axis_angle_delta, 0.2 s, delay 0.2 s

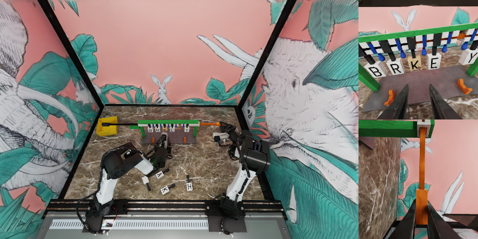R 447 -330 159, 84 54 0, 0 0 100, 18. L 375 26 92, 99 -7 -14, -9 -99 -8, 41. Camera -118 -55 897, 63 -1 -78, 0 -100 1

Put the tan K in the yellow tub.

right position: 0.0 0.2 0.0; rotation: -0.01 0.16 0.99 0.2; gripper: 1.4
left position: 1.2 0.1 0.4; rotation: -0.58 -0.55 0.60 2.5; gripper: 4.1
